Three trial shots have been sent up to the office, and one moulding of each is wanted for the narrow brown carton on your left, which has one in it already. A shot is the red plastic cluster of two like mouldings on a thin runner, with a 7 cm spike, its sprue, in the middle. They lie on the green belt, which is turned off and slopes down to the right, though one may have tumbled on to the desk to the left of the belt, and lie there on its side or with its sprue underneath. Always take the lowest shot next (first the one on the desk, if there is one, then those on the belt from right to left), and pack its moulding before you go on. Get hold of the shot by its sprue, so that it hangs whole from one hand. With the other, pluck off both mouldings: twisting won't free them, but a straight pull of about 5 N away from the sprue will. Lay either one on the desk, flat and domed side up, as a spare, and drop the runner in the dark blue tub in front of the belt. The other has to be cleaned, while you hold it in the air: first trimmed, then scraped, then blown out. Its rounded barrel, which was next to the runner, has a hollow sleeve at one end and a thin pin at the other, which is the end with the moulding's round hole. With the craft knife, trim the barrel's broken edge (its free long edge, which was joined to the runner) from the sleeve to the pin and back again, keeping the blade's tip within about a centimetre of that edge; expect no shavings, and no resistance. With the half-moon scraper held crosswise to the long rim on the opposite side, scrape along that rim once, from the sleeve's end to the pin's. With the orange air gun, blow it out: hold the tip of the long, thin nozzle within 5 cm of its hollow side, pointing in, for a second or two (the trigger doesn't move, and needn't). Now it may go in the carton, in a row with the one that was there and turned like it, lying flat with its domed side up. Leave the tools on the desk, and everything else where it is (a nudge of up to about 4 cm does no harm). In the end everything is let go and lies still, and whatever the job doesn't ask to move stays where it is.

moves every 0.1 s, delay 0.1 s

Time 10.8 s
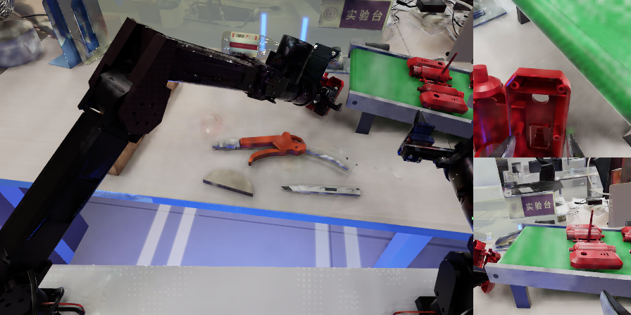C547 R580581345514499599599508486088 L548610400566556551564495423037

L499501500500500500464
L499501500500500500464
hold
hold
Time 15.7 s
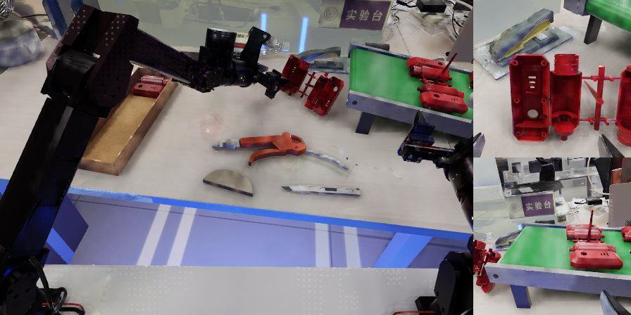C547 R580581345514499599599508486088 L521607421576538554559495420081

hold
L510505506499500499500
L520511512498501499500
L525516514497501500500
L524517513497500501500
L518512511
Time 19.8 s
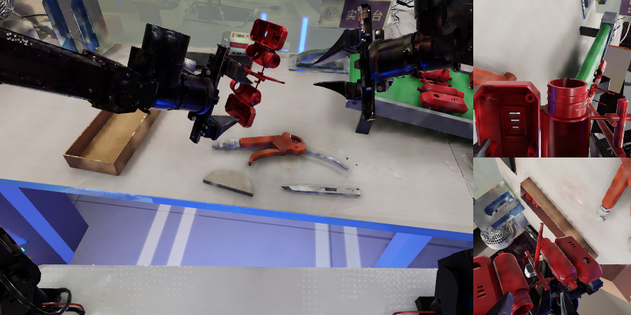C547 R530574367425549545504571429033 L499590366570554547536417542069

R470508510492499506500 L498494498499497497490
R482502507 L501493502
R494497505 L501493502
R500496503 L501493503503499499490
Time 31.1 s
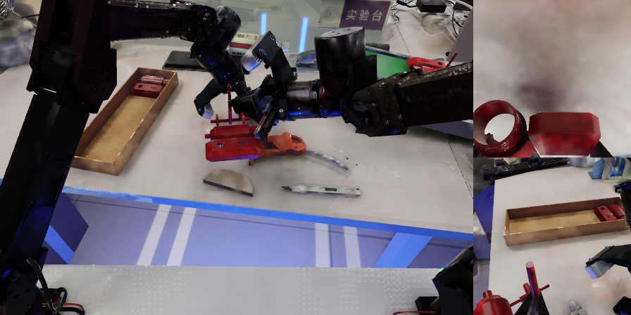C547 R495581355412530537539499592004 L507613394551586506473509596068

L503509500
L502502500
hold
L501500498
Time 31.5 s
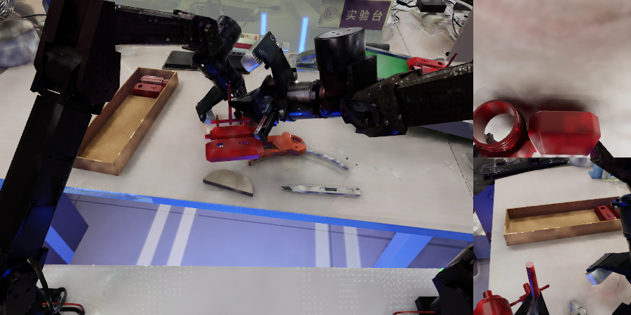C547 R495581355412530537539499592004 L507618395551586507472509596068

L502500498
L502500498
L501500498
L501500498
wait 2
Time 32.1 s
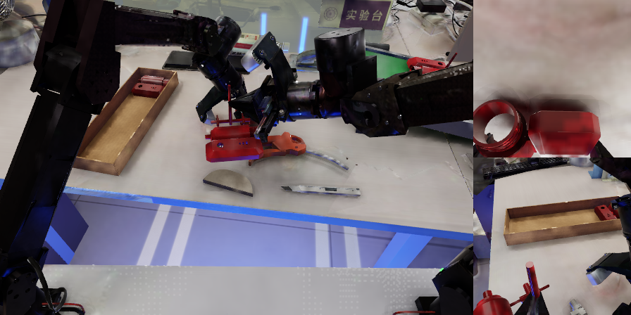C547 R495582355412530537539500592004 L507618395552585507472509596068

hold
L500499499500500500514
L500500499500500500513
L500499499500500500511
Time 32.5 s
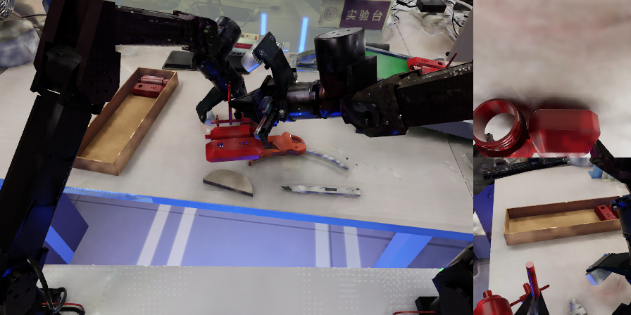C547 R495582355412530537539500592004 L507618394552585506472510596073

L501497501
L500497501
L500497502
L500498501
L495486500
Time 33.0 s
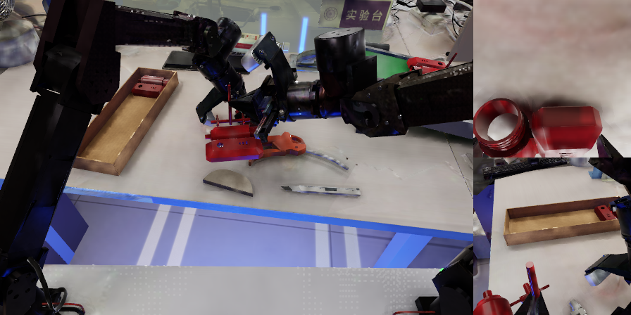C547 R495582355412530537539499592004 L507618394552585506472510596079

L490474499
L481457496502499500500
L475448494503498499500
L470442488503498499500
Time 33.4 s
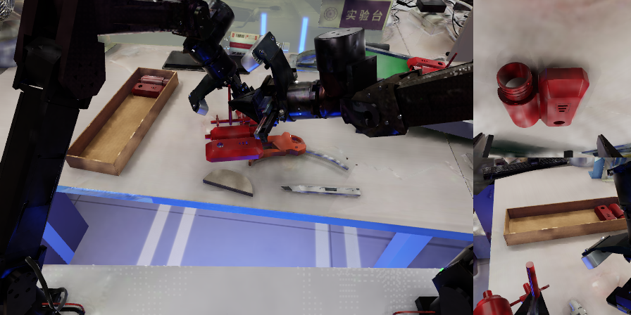C547 R495582355412530537539499592004 L503606393552585509471508595079

L468442482504497499500
L468446472503498498500
L470448465504499498500
L475457454503501499500
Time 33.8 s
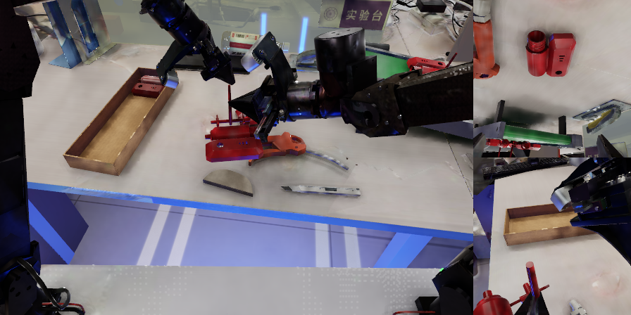C547 R495582355412530537539499592004 L491583386554583516467503594079

L479464445502503499500
L489480436501507500500
L496492431500510500500
L506509430497513501500
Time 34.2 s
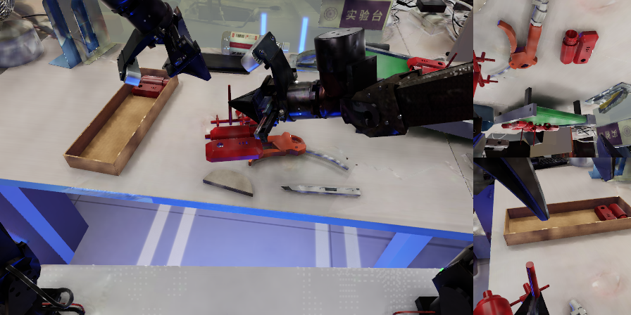C547 R495582355412530537539499592004 L483570364556581517471500596079

L511519433496515502500
L512522449496513502500
L509518466498510501500
L506510485499506500500
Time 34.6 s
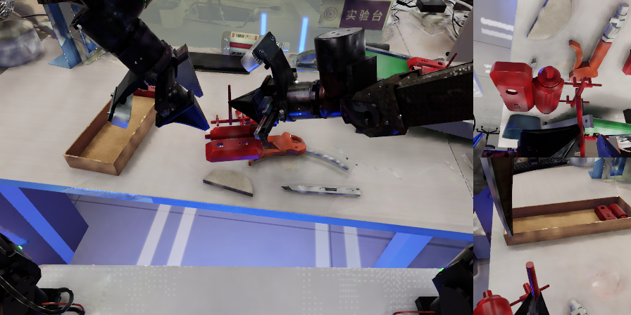C547 R495582355412530537539499592004 L485574342555583505486504599079

L503504496
L502502501
L502502501
L502502501
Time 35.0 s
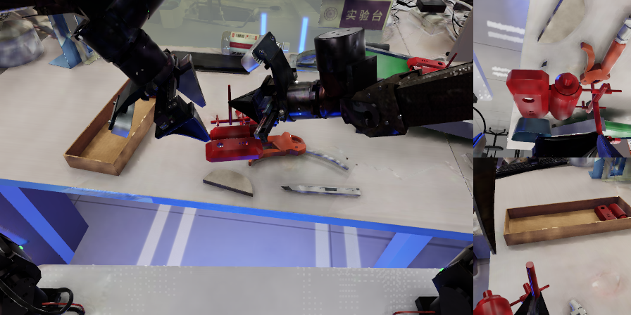C547 R495582355412530537539499592004 L486576338555583502491504599079

L502502501
L502502501
hold
hold
hold
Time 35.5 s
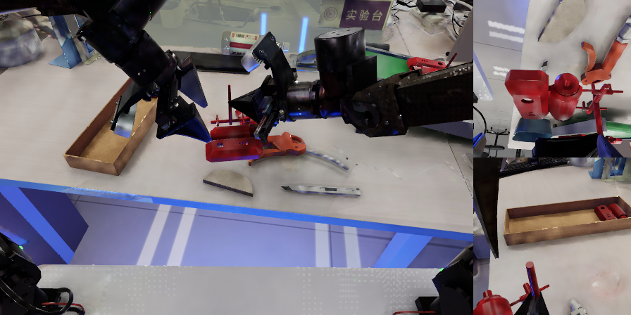C547 R495582355412530537539499592004 L486577338555583501491504600079

hold
L506510502
L513520503500500501500
L516525503
L515524503
L512519504
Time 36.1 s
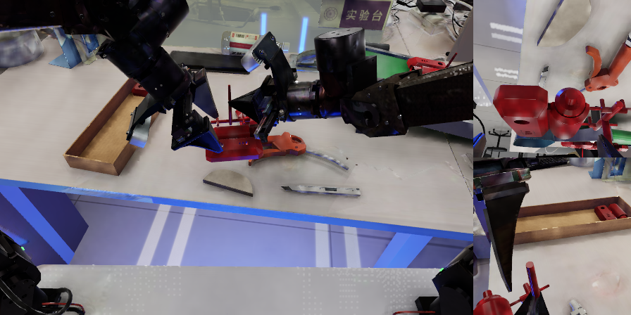C547 R495582355412530537539499592004 L491584339555584500493505600079

L510516503
L505508503
L501504501
hold
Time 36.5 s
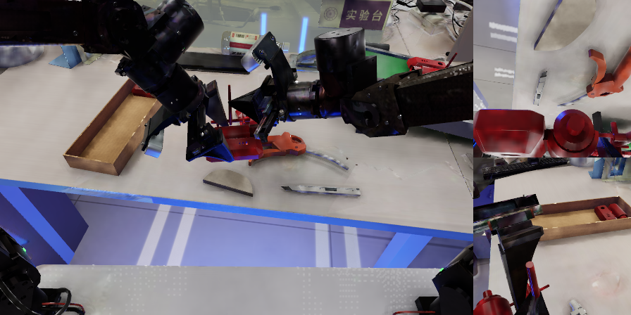C547 R495582355412530537539499592004 L494588339555583500492504600079

hold
L499501501500499501460
L499500501500499501460
L500500499500500501460
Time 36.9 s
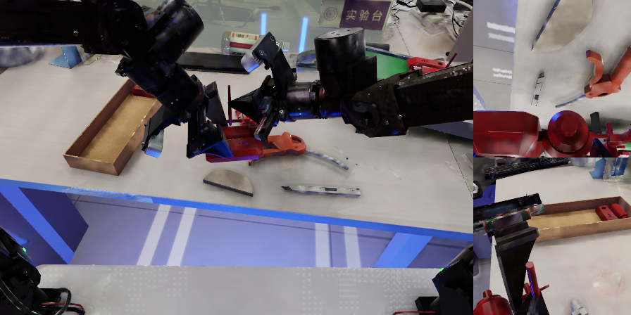C547 R495582355412530537539500592004 L494589340555584501492504600068

L500500499500500501460
L500500499500500500460
hold
hold
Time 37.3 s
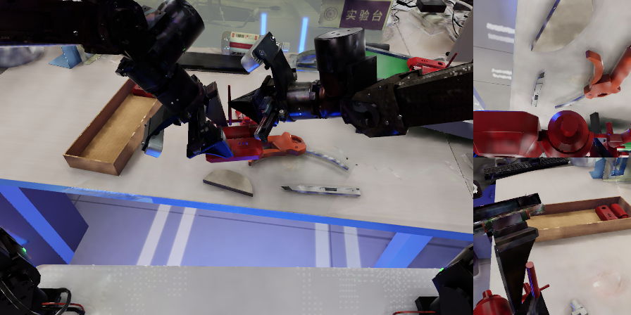C547 R495582355412530537539500592004 L494589340554584502492503600068

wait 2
L501501490
L502501480
R508496512502503498497 L503500474500503500490
R517493526504507497497 L505500470499506499490
R534488545506513493497 L503500482504515498490
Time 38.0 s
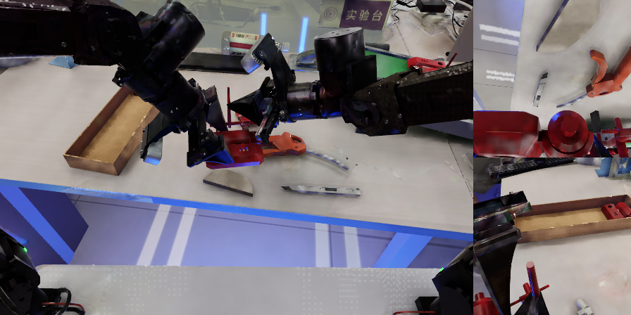C547 R496581357413531538540499592004 L494589334554584504492501600068

R539489542503509491497 L500498507514520497490
R548490541502509489497 L500497519522526496490
R552493537501509488497 L501496521524530496490
R555495531500508488497 L500497522526530497490
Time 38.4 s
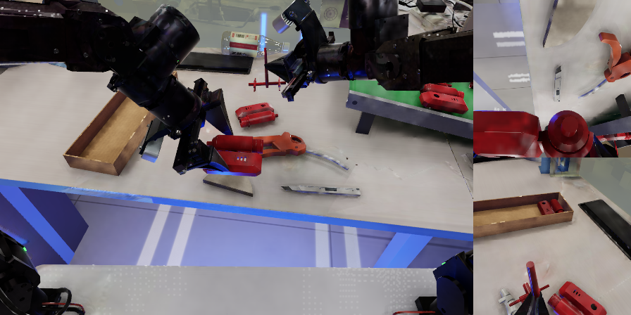C547 R514575376426536556556487582004 L494589334558582502517486598068

R557496528499508489497 L499496522527530497490
R560497522497507489497 L499495523528530497490
R561497517496507490497 L498496522528530498490
R563499511495506491497 L497495522529529498490
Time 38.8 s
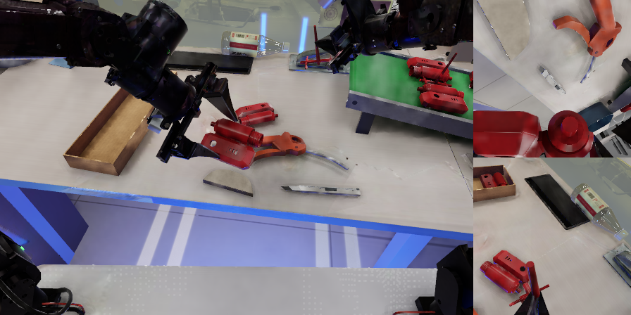C547 R539572388442546567566478572004 L492589342562579504548458577068

R563500507495506491497 L497494523530528498490
R564502501494506492497 L496494523531528499490
R564502497493506493497 L495494523531527499490
R564505491492505494497 L494494523532527500490
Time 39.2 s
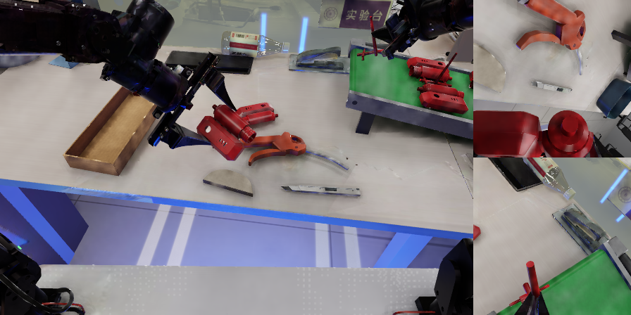C547 R563571393457555571571472565004 L490588349565575508565439545068

R562506486492505495497 L494494523533526500490
R560507481491505497497 L493493523533525501490
R558507478491505498497 L492493522533525501490
R557509472490505500497 L491494522534524502490
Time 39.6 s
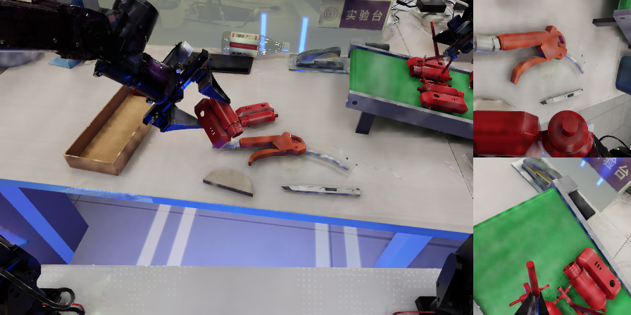C547 R595573388474566570577471556004 L486587358569571515572431494068

R555511469490504501497 L491493522535524502490
R552512464491504503497 L490493522535523503490
R549513462491504504497 L489494521534522504490
R545513458492504506497 L489494520535522505490
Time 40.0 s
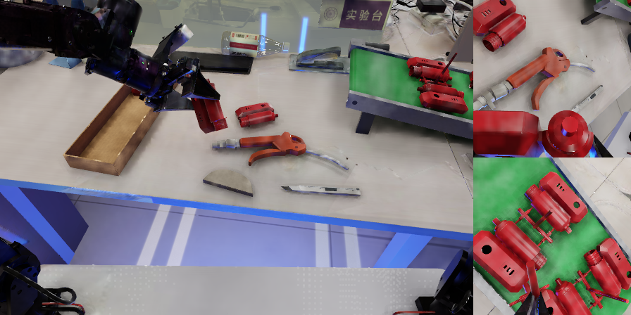C547 R620577376484575564582475551004 L482586366573565522566444450068

R542514455493504507497 L489493520536522505490
R538515451494505509497 L488492520536521506490
R535515450494505510497 L487492520536520506490
R529517448496505511497 L489493517531517506490
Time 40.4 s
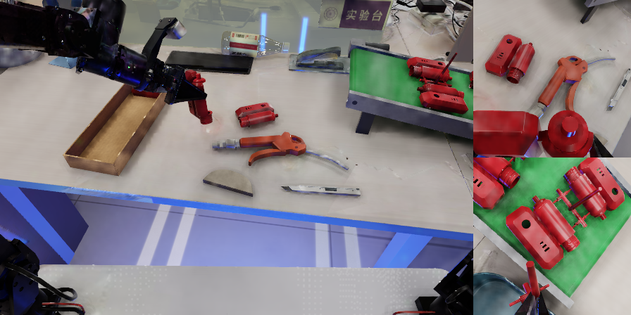C547 R641583358487581557588483544004 L477585372575560528552474418068

R525518448497505512497 L491493514526514505490
R516525459499504511497 L496494508516508502490
R508532470501502510497 L499494505509504500490
R498533488503500508497 L501495503504502499490
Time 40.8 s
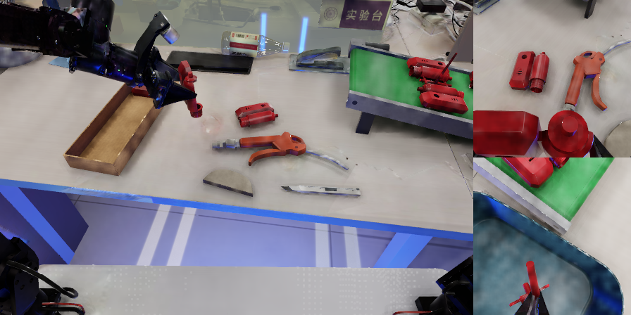C547 R652591339485583553593493536004 L474584376576556532541497409068

R495530499504499505497 L501496503503501499490
R493515506504499503497 L501496503
R493503507504499503497 L501496503
R492497506503499504497 L500497502
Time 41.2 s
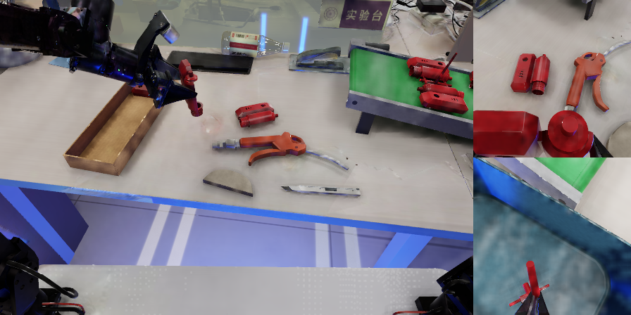C547 R654603335483583553593496536004 L475583376577555533540499408068

R491497505503499504497 L500498501
R491497505503499505497
R491497504503500505497
R493497503502500504497
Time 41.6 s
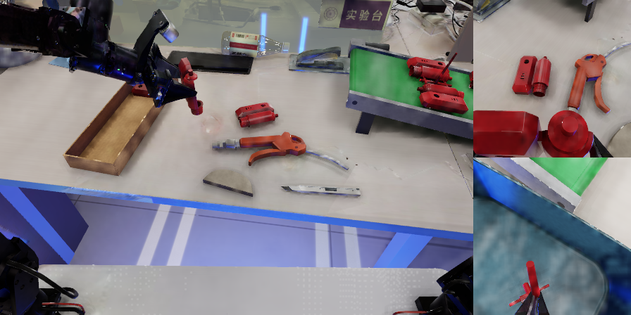C547 R653603336482582554593497536004 L474583377577554533540500408068

R496498502
R497499501
hold
hold
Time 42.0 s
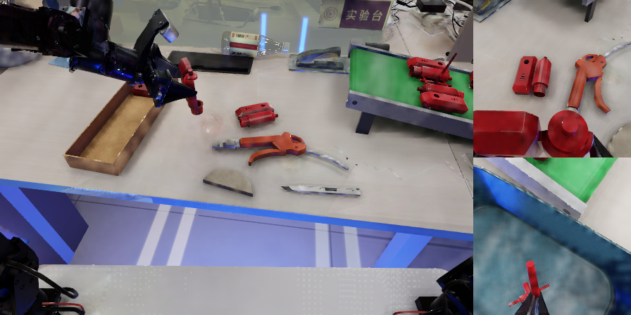C547 R652603336480581555593498537004 L474583377577554533540500408068

hold
R500500500500500500527
R500500500500500500527
R500500500500500500520
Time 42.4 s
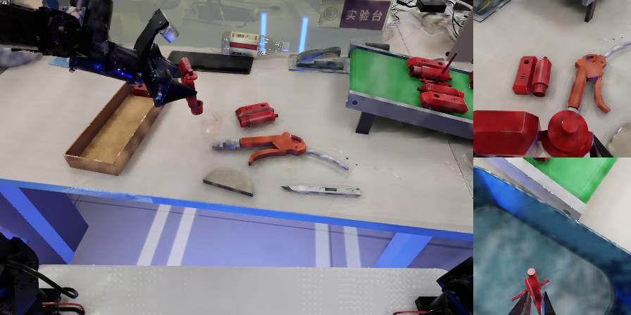C547 R652603336480581555593498537018 L475583377577554533540500408068

hold
hold
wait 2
R499487500
R499473500
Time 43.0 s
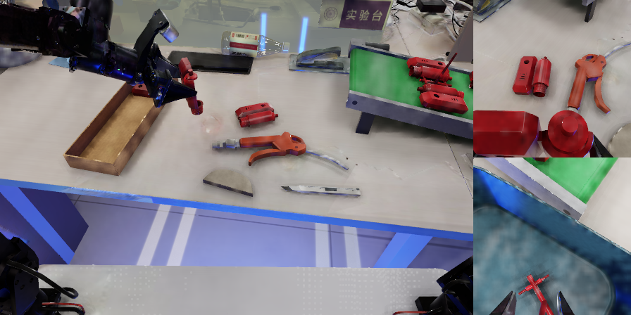C547 R652602336479581555593499537030 L475583377577554533540500408068

R489467508500497500500
R478469516500494500500
R459483528500488500500
R449494535500485500500
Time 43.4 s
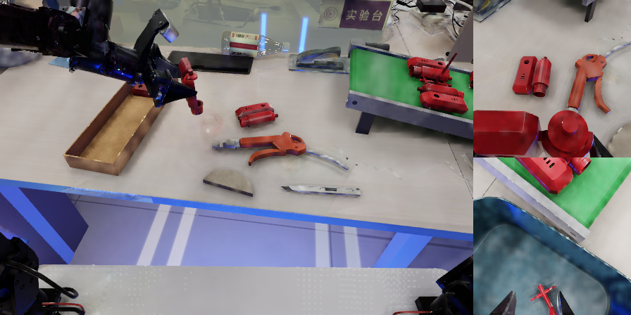C547 R646592341476581554591498542030 L475583377577554533540500408068

R441502536499484500500
R440504532500484500500
R438505525500484499500
R437506521500483499500
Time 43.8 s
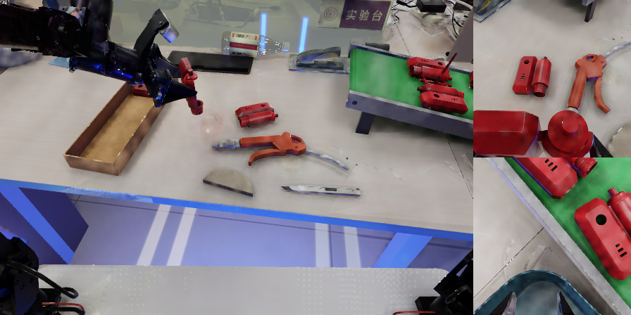C547 R626592353465580548581500559030 L475583377577554533540500408068

R436506515500483498505
R435507510500483498505
R435508502500483498500
R435510498500483498500
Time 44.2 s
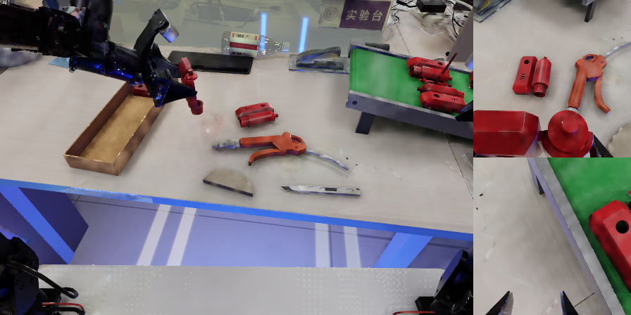C547 R599594359454580538564500577034 L474583377577554533540500408068

R436511491500483498500
R437511487500482498500
R440512479501482498500
R441514475501482498500
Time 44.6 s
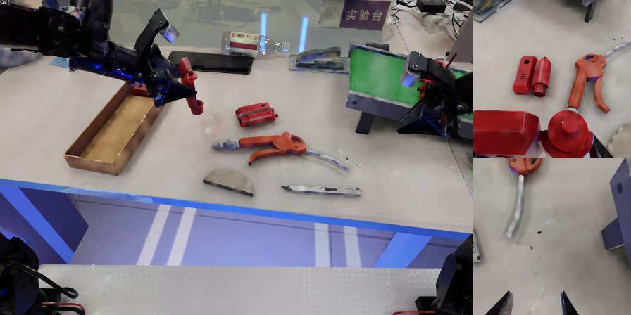C547 R569598355445580523539501592034 L475583377577554533540500408068

R446514469501482498506
R450515467501482498506
R464512472501486498500
R476509480502490499500
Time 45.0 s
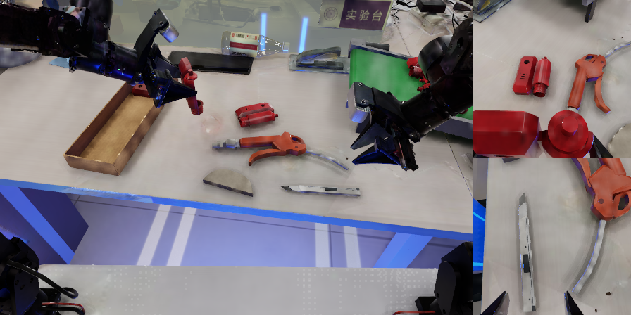C547 R548603342441580508515501599039 L475583377577554533540500408068

R491505492502496499500
R498503499
R501502503
R502501503
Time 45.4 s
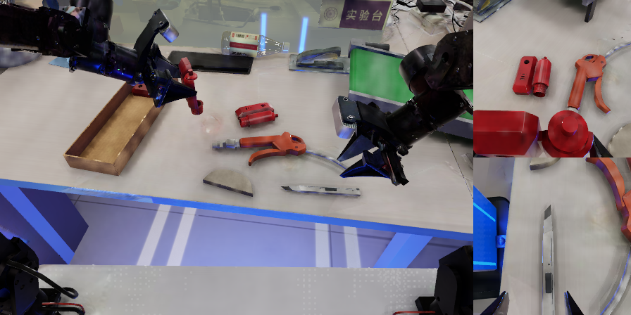C547 R543605338440580505509500600039 L475583377577554533540500408068

R502501503
R502501502
R501501502
hold
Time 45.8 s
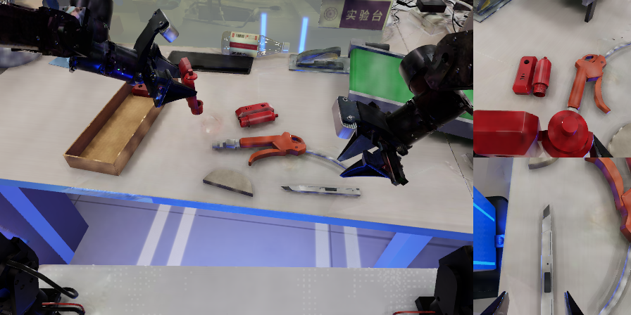C547 R543605338440580506509499600039 L475583377577554533540500408068

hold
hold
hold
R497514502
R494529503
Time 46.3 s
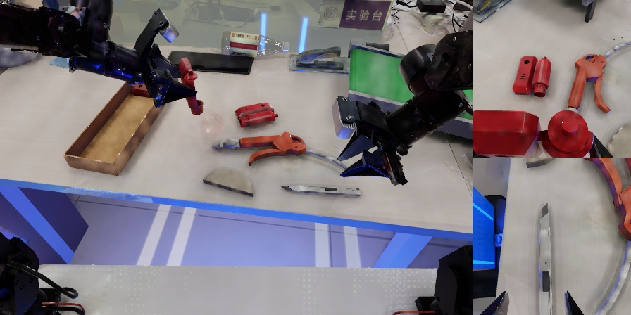C547 R543606338441580506509499600039 L475583377577554533540500408068

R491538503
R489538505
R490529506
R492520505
